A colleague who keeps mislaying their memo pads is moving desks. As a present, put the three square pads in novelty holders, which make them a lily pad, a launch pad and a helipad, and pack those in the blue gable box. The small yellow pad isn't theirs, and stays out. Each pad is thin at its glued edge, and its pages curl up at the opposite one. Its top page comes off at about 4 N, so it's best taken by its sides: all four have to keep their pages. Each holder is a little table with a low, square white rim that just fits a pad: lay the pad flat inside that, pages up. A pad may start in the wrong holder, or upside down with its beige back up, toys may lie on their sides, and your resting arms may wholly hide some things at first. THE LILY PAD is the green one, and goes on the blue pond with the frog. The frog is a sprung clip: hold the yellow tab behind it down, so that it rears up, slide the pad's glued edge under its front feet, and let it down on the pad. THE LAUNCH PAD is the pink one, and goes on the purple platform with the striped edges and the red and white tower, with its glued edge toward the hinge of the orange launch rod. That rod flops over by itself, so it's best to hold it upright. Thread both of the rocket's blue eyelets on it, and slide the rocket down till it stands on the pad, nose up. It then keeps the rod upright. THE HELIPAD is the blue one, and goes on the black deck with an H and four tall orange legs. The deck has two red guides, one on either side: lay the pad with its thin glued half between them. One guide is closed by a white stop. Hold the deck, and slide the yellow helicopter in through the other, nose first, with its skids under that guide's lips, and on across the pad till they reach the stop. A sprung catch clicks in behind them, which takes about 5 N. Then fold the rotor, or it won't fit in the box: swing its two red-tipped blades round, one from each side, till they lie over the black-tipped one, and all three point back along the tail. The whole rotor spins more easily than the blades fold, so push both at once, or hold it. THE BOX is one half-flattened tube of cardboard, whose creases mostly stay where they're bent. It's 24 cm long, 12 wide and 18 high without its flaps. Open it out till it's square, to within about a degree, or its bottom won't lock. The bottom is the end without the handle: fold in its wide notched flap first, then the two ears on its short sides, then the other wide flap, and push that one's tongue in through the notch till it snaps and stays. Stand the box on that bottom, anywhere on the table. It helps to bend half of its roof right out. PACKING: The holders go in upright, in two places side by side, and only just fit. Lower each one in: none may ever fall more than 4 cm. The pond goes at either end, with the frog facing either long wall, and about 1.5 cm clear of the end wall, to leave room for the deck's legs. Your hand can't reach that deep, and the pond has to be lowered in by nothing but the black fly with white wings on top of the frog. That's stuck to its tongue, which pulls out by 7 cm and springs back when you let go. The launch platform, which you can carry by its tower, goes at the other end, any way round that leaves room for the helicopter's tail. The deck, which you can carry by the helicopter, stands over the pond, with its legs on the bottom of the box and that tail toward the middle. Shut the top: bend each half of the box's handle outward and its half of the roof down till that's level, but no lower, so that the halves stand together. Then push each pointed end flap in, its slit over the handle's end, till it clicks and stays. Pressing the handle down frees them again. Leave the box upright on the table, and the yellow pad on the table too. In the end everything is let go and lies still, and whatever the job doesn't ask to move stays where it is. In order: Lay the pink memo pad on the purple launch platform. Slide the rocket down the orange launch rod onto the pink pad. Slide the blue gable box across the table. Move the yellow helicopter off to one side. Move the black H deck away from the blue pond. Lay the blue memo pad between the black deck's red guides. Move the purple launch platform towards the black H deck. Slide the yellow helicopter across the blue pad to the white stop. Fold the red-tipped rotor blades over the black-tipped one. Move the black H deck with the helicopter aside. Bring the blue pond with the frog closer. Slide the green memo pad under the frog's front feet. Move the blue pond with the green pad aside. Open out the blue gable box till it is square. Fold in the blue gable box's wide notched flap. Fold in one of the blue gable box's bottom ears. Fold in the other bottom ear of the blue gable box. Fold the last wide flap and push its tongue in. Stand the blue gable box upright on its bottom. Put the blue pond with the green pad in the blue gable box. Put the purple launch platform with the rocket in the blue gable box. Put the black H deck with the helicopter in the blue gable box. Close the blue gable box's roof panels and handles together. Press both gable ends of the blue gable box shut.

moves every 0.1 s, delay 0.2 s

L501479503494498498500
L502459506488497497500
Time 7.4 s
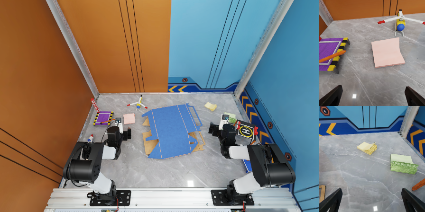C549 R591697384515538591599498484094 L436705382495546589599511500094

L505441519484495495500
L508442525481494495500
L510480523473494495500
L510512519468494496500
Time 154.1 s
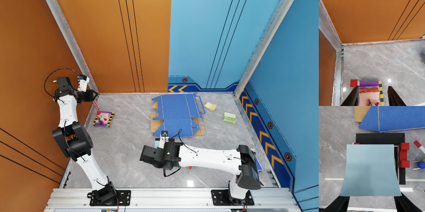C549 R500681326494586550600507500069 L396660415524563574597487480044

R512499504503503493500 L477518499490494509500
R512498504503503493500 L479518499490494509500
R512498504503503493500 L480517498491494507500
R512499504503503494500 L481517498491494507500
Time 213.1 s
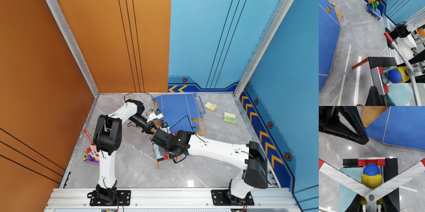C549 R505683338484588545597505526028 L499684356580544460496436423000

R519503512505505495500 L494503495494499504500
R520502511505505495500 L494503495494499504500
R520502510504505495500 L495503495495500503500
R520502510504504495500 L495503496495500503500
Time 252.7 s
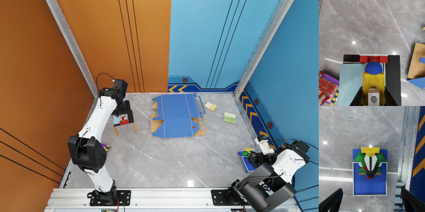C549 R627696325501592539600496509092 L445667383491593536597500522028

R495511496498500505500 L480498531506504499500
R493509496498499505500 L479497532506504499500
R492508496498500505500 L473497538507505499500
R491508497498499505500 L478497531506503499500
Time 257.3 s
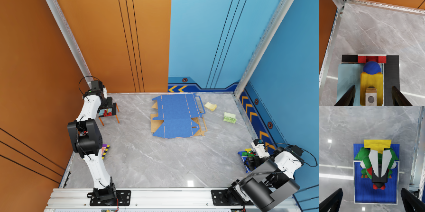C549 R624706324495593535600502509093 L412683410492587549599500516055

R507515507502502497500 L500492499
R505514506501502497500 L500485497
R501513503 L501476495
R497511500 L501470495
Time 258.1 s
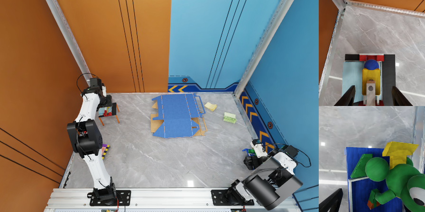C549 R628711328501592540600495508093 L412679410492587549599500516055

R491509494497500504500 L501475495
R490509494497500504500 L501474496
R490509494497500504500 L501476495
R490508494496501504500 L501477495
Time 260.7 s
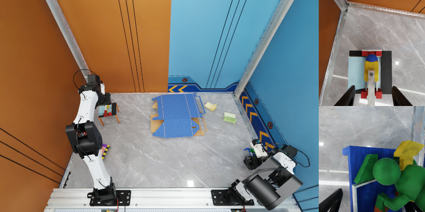C549 R629711328503592540600494508093 L413672407493588548599500516055

R489506493496500506500 L499490500
R489506493497500505500 L499490499
R489506493497500505500 L500490499
R489506493496500506500 L500491499
R489506493496500506500 L500491499
R489506493497500505500 L499491499
R489506493497500506500 L499491499
R489506493497500506500 L499491499
R489506493497500505500 L500491499
R489506493496500506500 L500491499
R489506493496500506500 L500491499
R489506493497500505500 L499492499
R489506493497500505500 L499491499
R489506493496500506500 L499491500
R489506493496500506500 L500491500
R489506493497500506500 L500492500
R489506493497500505500 L500494499
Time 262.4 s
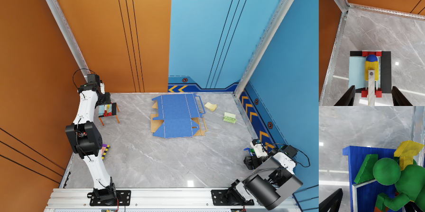C549 R629711328503592540600494508093 L413671407493587548599500516055

R489506493496500506500 L500494499
R489506493496500506500 L500494499
R489506493497500505500 L499494499
R489506493497500506495 L499494499
R489506493497500506495 L499494499
R489506493496500506490 L500494499
R488506493496500506490 L500494499
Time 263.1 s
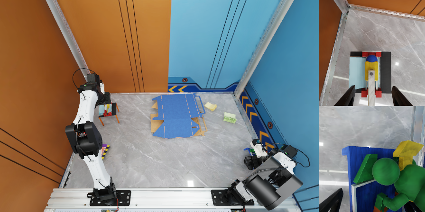C549 R629711328503592540599494508090 L413670407492587549599500516055

R488506493496500506490 L500494499
R488506492496500506490 L500494499
R488506492496500506490 L500494499
R487506492496500506490 L500494499
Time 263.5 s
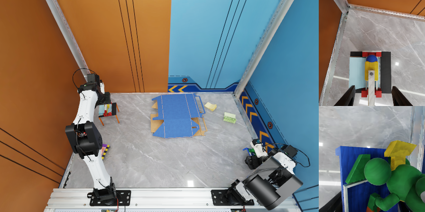C549 R629711329503591540599493508077 L413670407492587549599500516055

R487507492496500506490 L499494499
R487507492496500506490 L499495500
R487507492496500506490 L499497500
R488506492496500506490
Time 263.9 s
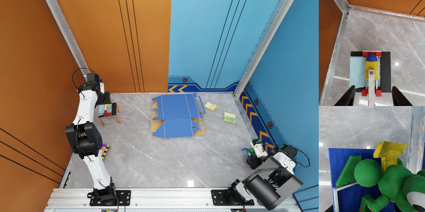C549 R629711329503591540599493507063 L413669407492587549599500516055

R488507492496500506495
R488506492496500506495
R488507492496500506495
R488507492496500506505
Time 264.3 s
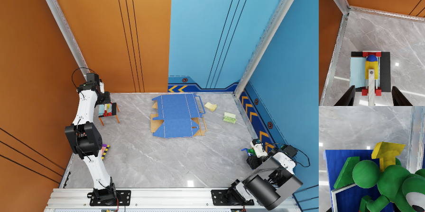C549 R629711329503591540600493507061 L413669407492587549599500515055

R488506492496500506500
R488506492496500506500
R488507492496500506500
R488507492496500506500
R488506492496500506500
R488506492496500506500
R488506492496500506500
R488507492496500506500
R488507492496500506500
R488507492496500506500
R488507492496500506500
R489506493497500505500
R491505494497500504500
R493504495498500503500
R495503497498500503500
R496502498499500502500
R498501499499500501500
R498500500500500499500
R499499501500500497500
R498499502501500495500
R499498502501500493500
R500497503502501492500
R502496504502501492500
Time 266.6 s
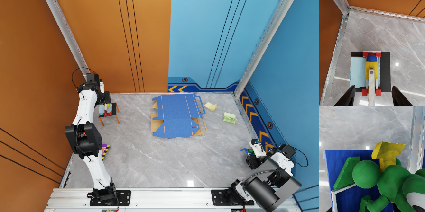C549 R628711329505591541599491508061 L413669407492587549599500515055

R503495505502502491500
R505494505502502490500
R506494506503502489500
R507494506503502489500
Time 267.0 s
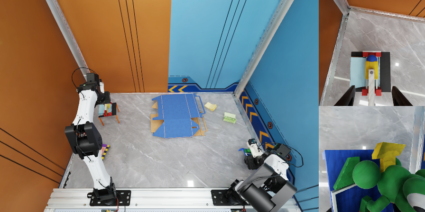C549 R626712329510591541598485509061 L413669407492587549599500515055

R508494506503502488500
R509493507504502488500
R509493507504502488500
R510493508504502488500
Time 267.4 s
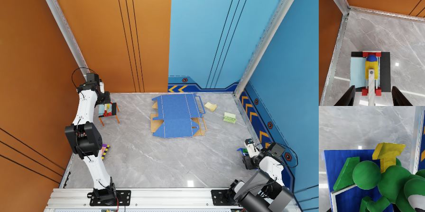C549 R625712330517590541597478509061 L413669407492587549599500515055

R510493509504502488500
R510493509504502487500
R510493509505502487500
R510493509505502487500
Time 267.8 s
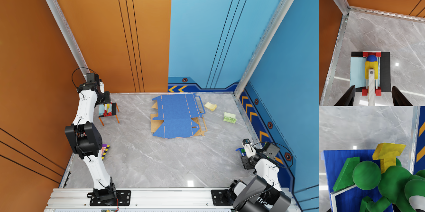C549 R624712330524588542595470509060 L413669407492587549599500515055

R510493509505502488500
R510493509505502488500
R510493508505502490500
R510493507505502493500
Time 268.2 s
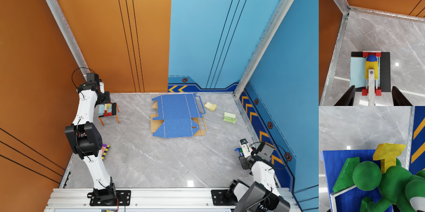C549 R624713331531585543592461509060 L413669407492587549599500515055

R510492506504503495500
R509492506504503496500
R509492506504502496500
R509492505504502496500
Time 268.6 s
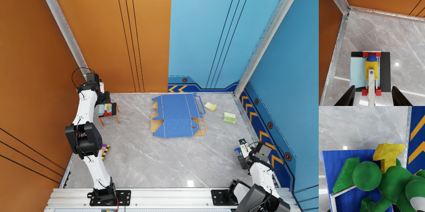C549 R624713332535583544590458509060 L413669407492587549599500515055

R509492505504502496500
R509492505504502496500
R509492506504502496500
R509492506504502496500
R509492506504502496500
R509492505504502496500
R509492505504502496500
R508492505504502496500
R508492505504502496500
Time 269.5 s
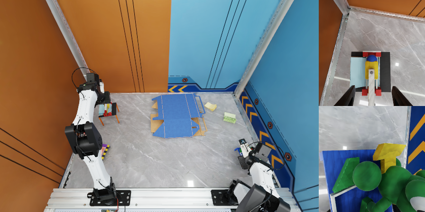C549 R624713332535583544590457508060 L413669407492587549599500515055

R508492505503502496500
R508492505503501497500
R508492505503501497500
R507492505503501497500
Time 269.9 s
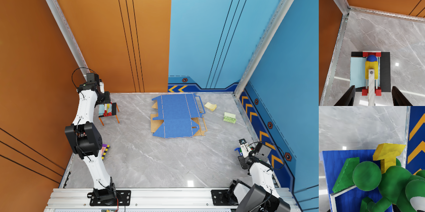C549 R625713332536582544590457508060 L413669407492587549599500515055

R507492506503501497500
R507492506503501497500
R507492505503501497500
R508491505504501496500
R508492505503501497500
R507492505503501497500
R507492505503501497500
R507492506503501497500
R507492505503501497500
R507492505503501497500
R508492505503501496500
R507492505503501497500
R507492505503501497500
R507492505503501497500
R507492505503501497500
R507492505503501497500
R507492505503501497500
R506492506503501497500
R506492506503501497500
R505492506503501497514
R505492505503501497500
R505491505503500497500
R502493503502500498495
R502493503502500498504
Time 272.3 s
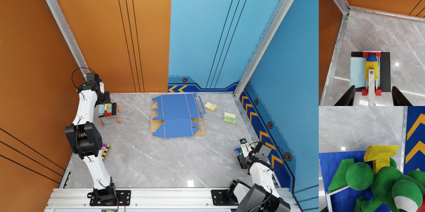C549 R625712332537582544590456506072 L413669407492587549599500515055

R501492504
R501492504502500498511
R501493503502500498506
R501493503502500499511
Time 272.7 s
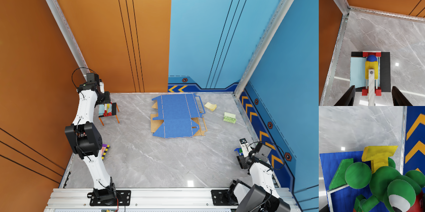C549 R625712333537581544589456506077 L413669407492587549599500515055

R500493503501499499508
R498492501501499499509
R496491500501499499505
R494487497
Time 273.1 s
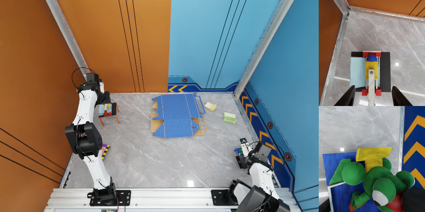C549 R626711333538581545589455505089 L413669407492587549599500515055

R495483496
R496480496
R496477496
R496476497
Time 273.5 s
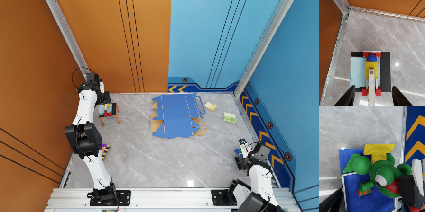C549 R623710331537581545589456506092 L413669407492587549599500515055

R496476497
R496476496501500500500
R496475496
R497472498502499504500
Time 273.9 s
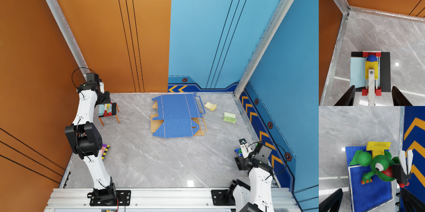C549 R621706329537581546589456507092 L413669407492587549599500515055

R498469500504497507500
R499469504505495511495
R498471508505492514495
R495473511506490516490
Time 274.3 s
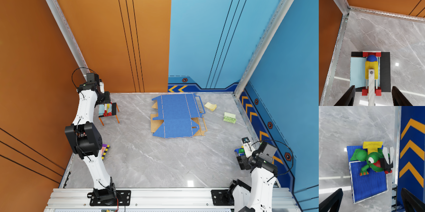C549 R621699328534582546591460505092 L413669407492587549599500515055

R493473513507489516490
R493471513508488516490
R492470513508488516490
R493470513509488516490
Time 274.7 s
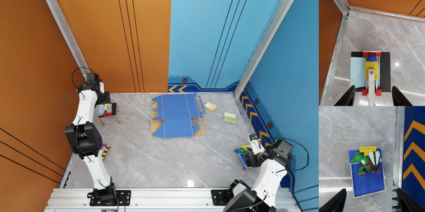C549 R622693329518586548597476506079 L413669407492587549599500515055

R492470512509488516490
R490474514508489514490
R490476516507491512490
R489482513506493507490
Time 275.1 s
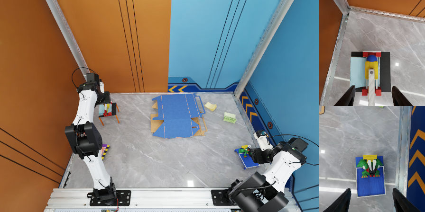C549 R623687332500585553599493512065 L413669407492587549599500515055

R492486508505495504490
R493488505505496502490
R495489505504496501490
R497489505504497500492
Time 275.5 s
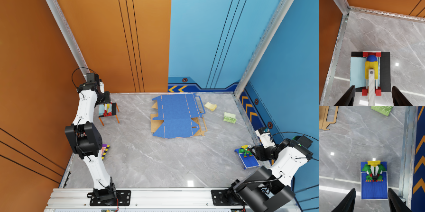C549 R621684334491584554599500515050 L413669407492587549599500515055

R498489505504497499500
R498489505504497499500
R498489505504497499500
R498489505504497499500
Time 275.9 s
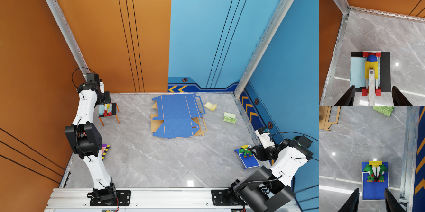C549 R621684334490583554599501515041 L413669407492587549599500515055

R498489505504497499500
R498489505504497499500
R498490504504497499500
R498493502503498500500
R498496501
R499497500
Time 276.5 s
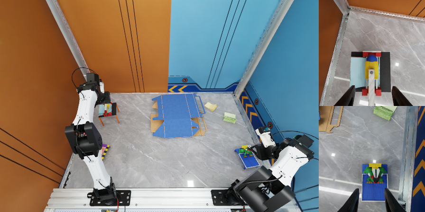C549 R621682335490582556598500517041 L413669407492587549599500515055

R500498500
R500498500
hold
hold
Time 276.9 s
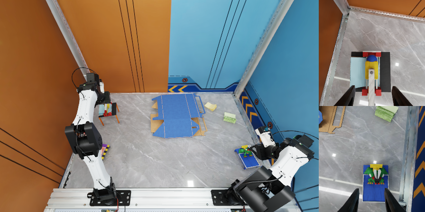C549 R620682335489581557598501518041 L413669407492587549599500515055

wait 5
R503503502
R504508504500501499500
R506512506500502500505
R507517507499502500505
R506522506498502501500
R505524506498502502500
R504523504498503501500
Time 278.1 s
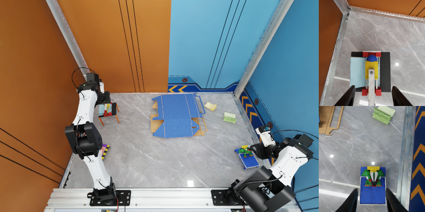C549 R622683337491580559598498518045 L413669407492587549599500515055

R504522504498503501500
R503521503
R503520503
R502518501
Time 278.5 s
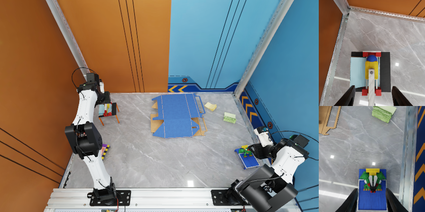C549 R622687339490580559598499517045 L413669407492587549599500515055

R502518501497501500500
R502519500497502500500
R501518500497502500500
R501519499497502501500
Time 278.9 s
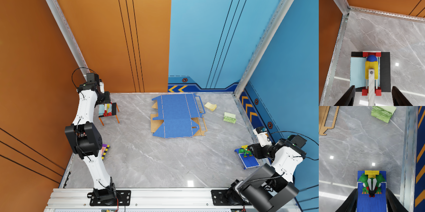C549 R622689340490580560598499517045 L413669407492587549599500515055

R502518500497502500500
R502516499497502500500
R502515498496502501500
R502513497496502501500
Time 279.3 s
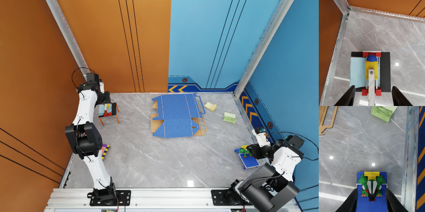C549 R622691340490580560598499517045 L413669407492587549599500515055

R502512497496502501500
R502511497497502500500
R502511497497502500500
R502511497497502500500
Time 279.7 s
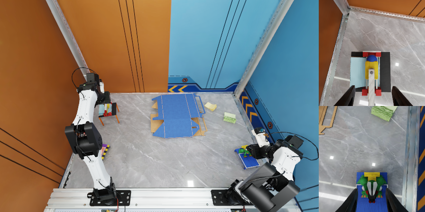C549 R622692341490580560599499517045 L413669407492587549599500515055

R501511497496502500500
R501512496496502501500
R501512496496502501500
R501511496496501501500
R501511496496501501500
R501511496497502501500
R501511496497502500500
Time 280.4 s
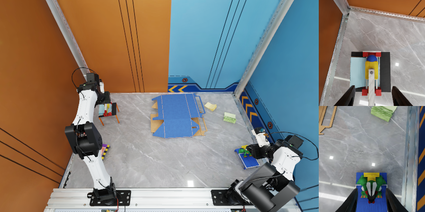C549 R622692341490580560599499517045 L413669407492587549599500515055

R501511496497502500500
R501510497497501500500
R501510496497501500500
R501510496497502500500
R501510496497502500500
R501510496497502500500
R501510496497501500500
R501510496497501500500
R501510496497501500500
R501510497497502500500
R501510497497502500500
R501510497497501500500
R501508497497501500500
R501508497497501500500
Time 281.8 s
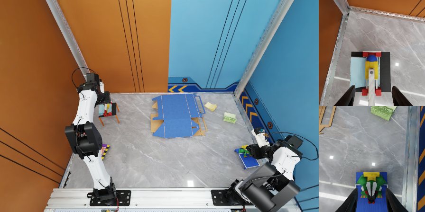C549 R622692341491580559599499517045 L413669407492587549599500515055

R501508497497501501500
R500508497497501501500
R500508497497501501500
R500508497
R500508497
R500508497
R500508497
R500508497
R500507497
R500505498
R501503499
R501501500
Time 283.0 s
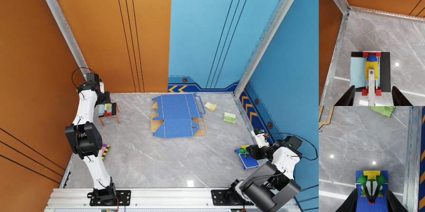C549 R622694340490581558599500517045 L413669407492587549599500515055

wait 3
R500501500500501500491
R500501500500501500491
R500501500500500500482
R500500500500500499482
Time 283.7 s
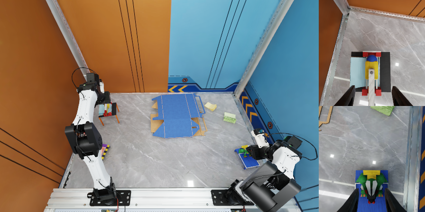C549 R622694340490581557599500516039 L413669407492587549599500515055

R500500501501500499482
R500500501501500499485
R500499501501500500488
R500499501501500500490
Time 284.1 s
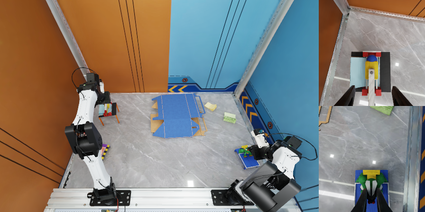C549 R623695340491582557599500516015 L413669407492587549599500515055

R500499501500500500490
R500499501501500500495
R500499501501500500495
R500499501501500500495
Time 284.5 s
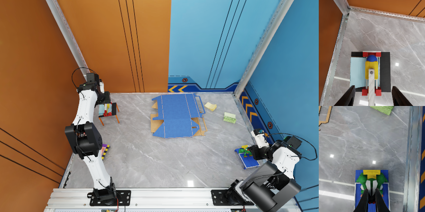C549 R623695340491582557599500516012 L413669407492587549599500515055

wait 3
R499486501
R499473500
R499460500
R499452501
R497453499
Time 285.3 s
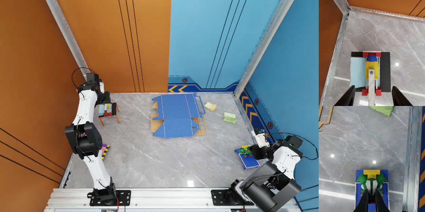C549 R623692340490582557599500516012 L413669407492587549599500515055

R495457497
R492460496
R490462497499499502490
R476471497499495502490
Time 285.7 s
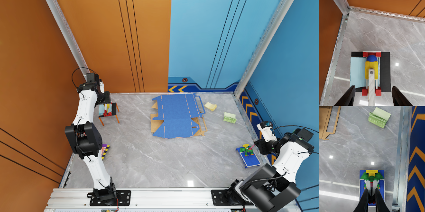C549 R624678341492581558599498516012 L413669407492587549599500515055

R462479498498491502490
R466488497498492502490
R464490496499492501490
R464492497500492500490
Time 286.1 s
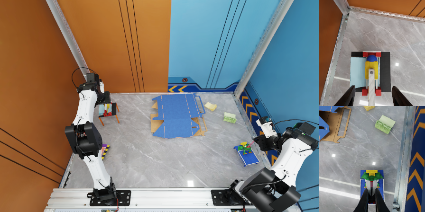C549 R617671341487581557597499522012 L413669407492587549599500515055

R468494498500493500490
R463497498499492500490
R462500497498492501490
R467501498498493501490
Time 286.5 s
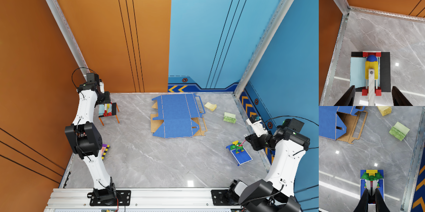C549 R606668342482581556595499533012 L413669407492587549599500515055

R467500497499494500490
R466499498499493500490
R471499499500494499490
R470498501501494499490
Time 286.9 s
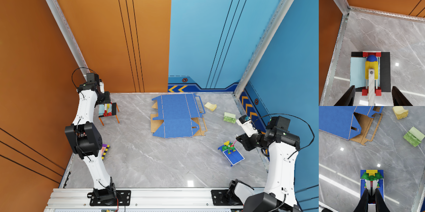C549 R594669341474581552590500543012 L413669407492587549599500515055

R468498502501494499490
R473498503501495499490
R471496504501495499490
R470497505502495499490
